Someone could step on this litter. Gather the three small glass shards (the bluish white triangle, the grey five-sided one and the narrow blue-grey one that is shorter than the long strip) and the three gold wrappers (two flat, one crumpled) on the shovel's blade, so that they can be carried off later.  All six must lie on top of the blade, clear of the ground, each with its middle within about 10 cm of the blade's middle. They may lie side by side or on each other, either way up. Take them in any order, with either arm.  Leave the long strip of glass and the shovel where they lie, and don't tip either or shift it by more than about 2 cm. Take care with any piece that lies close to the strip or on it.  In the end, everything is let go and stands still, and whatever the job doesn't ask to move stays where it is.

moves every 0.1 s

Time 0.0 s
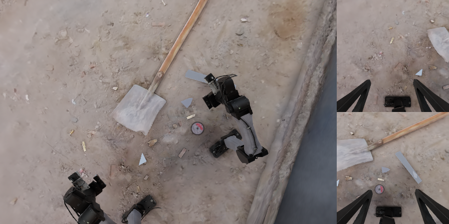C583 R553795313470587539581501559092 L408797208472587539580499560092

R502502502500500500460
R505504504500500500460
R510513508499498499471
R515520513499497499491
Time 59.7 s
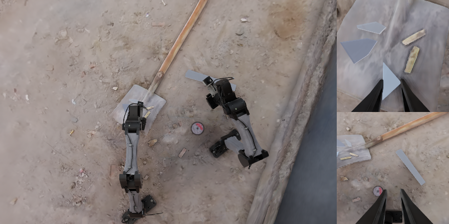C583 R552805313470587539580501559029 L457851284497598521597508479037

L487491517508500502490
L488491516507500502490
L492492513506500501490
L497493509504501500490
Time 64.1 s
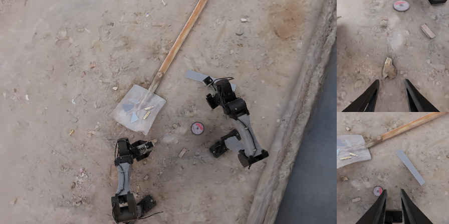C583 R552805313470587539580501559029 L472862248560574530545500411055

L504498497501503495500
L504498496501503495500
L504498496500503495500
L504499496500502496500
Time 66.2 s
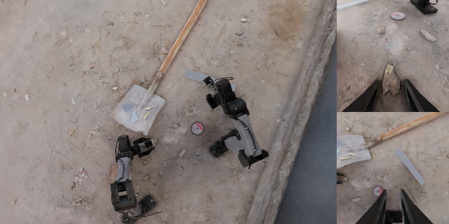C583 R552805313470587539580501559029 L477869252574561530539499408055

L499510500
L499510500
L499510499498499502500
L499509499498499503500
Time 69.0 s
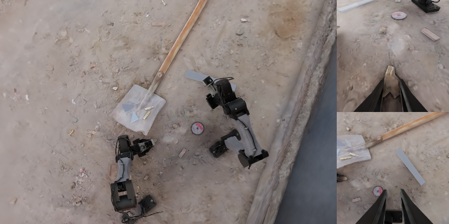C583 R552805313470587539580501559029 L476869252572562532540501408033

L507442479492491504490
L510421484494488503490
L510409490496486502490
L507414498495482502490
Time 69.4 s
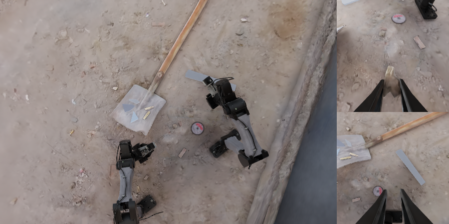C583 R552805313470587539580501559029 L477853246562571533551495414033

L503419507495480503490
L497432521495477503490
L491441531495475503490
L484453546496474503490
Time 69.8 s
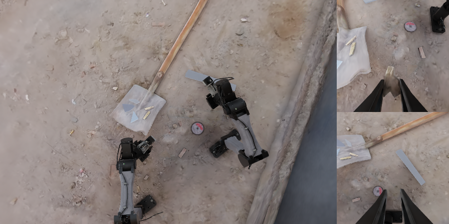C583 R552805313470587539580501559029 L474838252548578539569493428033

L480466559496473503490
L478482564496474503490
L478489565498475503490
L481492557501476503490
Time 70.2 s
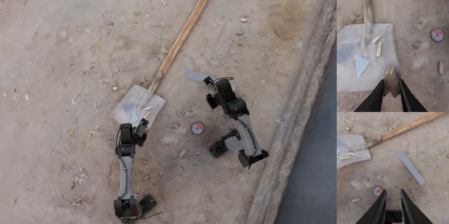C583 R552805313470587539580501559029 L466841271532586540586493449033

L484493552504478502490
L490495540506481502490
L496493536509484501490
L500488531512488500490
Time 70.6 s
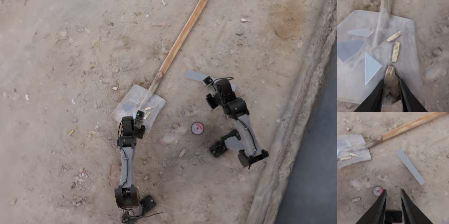C583 R552805313470587539580501559029 L462849278519590540594495466033

L502487529512492500490
L502487525512495499490
L504488521511498498490
L506488518510499498490
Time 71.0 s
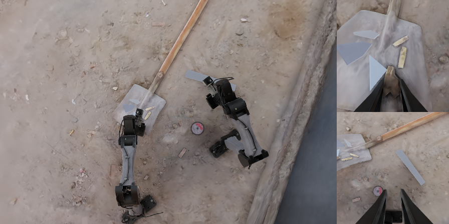C583 R552805313470587539580501559030 L461850281515589543596497472033

L506488516509500498490
L506488515509501498490
L506488514508501497490
L506487513508501497490
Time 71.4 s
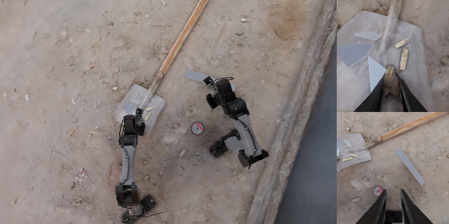C583 R552805313470587539580501559030 L460851282515588545596498472033

L506487512507501497490
L506487512507501497490
L506487512507501497490
L506487511507501498490
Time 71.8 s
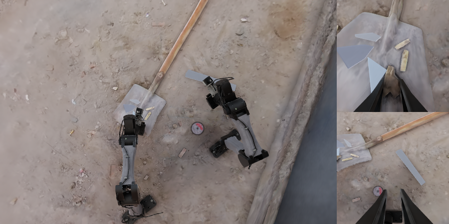C583 R552805313470587539580501559030 L460851283515588546596498473033

L506487509506501498490
L505488507505501498490
L505489505504501498490
L505490503503501498490
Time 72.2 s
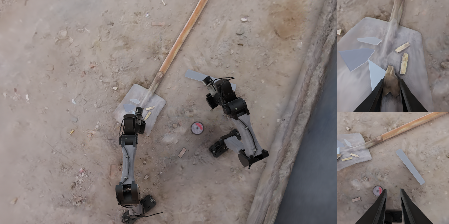C583 R552805313470587539580501559030 L461850285515586549596498473033

L504491501
L503492500
L501493500
L500493500
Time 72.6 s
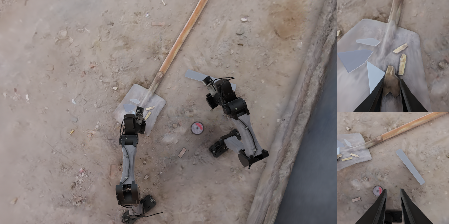C583 R552805313470587539580501559030 L462850285517586549596497472033

L500493500
L499494500
L499494500
L499494500
L499495500
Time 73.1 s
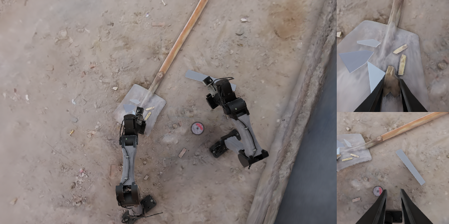C583 R552805313470587539580501559030 L462849285517585550596497472033

L499497500
hold
hold
hold
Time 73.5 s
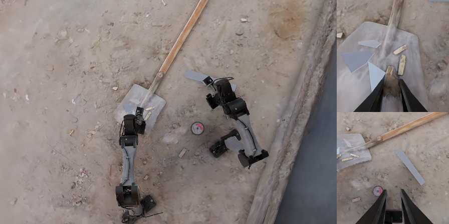C583 R552805313470587539580501559030 L462848285517585550596497472033

L499501500499500501520
L499501500499500501520
L499501500499500500515
L500500500
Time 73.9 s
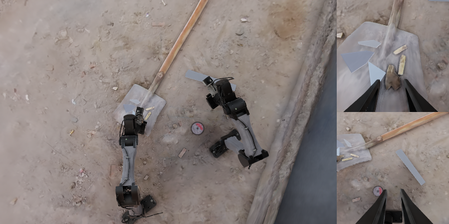C583 R552805313470587539580501559030 L462848285517585550596497472051

L500497500
L499494500
L499485498
L500478496
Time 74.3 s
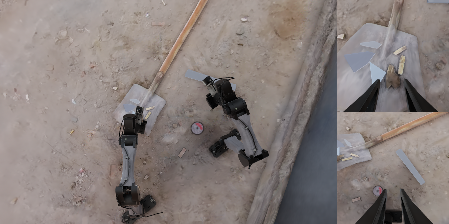C583 R552805313470587539580501559030 L462846286517585550596497472051

L499469488
L499461480
L499458471
L499459466
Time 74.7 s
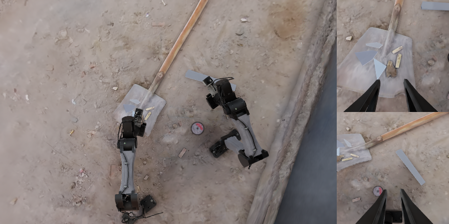C583 R552805313470587539580501559030 L462834281517584551596498472051

L499469466
L499482467497501500500
L499497472495501500500
L499507477494501500500
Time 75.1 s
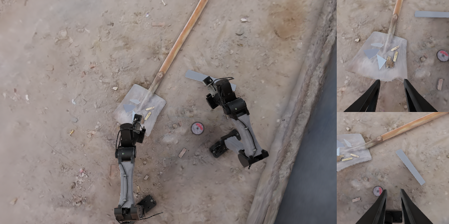C583 R552805313470587539580501559030 L462824274517582554596499472051

L499512484494501500500
L499512489495501500500
L499509491496501500500
L499508492496501500500
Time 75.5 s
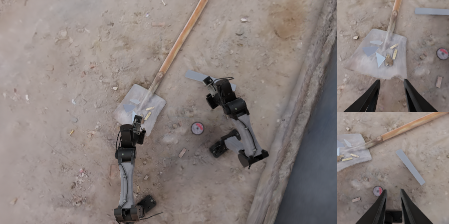C583 R552805313470587539580501559030 L462825273517583553596498472051

L499508492496501500500
L499508493496501500500
L499507494497501500500
L499505496
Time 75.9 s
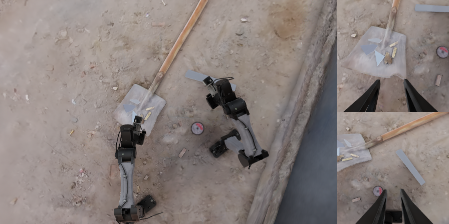C583 R552805313470587539580501559030 L463826271517585550596497472051

L498503497
L498501499
L498500500
L498499501
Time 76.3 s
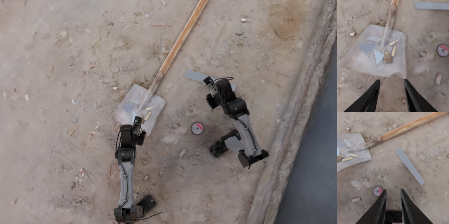C583 R552805313470587539580501559030 L462827271517585549596497471051

hold
hold
hold
hold
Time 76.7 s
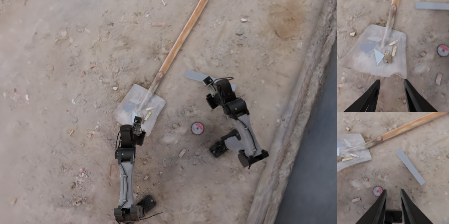C583 R552805313470587539580501559030 L462827271517585549596497471051

hold
hold
hold
hold
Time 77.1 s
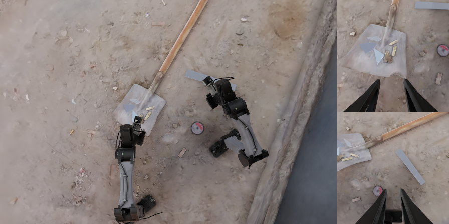C583 R552805313470587539580501559030 L462827271517585549596497471051

hold
hold
hold
hold
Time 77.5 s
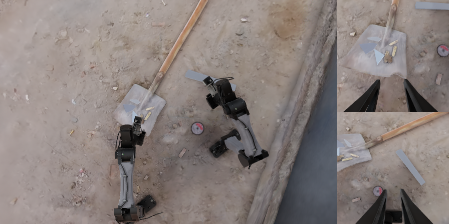C583 R552805313470587539580501559030 L462827271517585549596497471051

done
